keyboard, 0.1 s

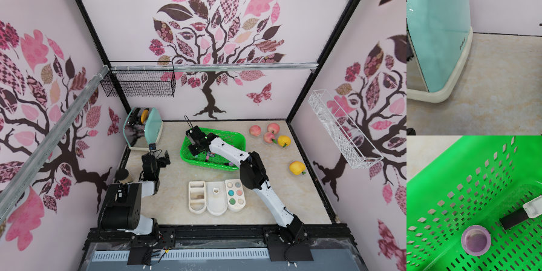R -64 822 583, -33 85 41, 79 1 62, 37. L -264 769 520, -10 32 94, 99 0 11, 94. Camera 887, -1 76 64, 100 1 0

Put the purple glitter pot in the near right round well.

R> x1
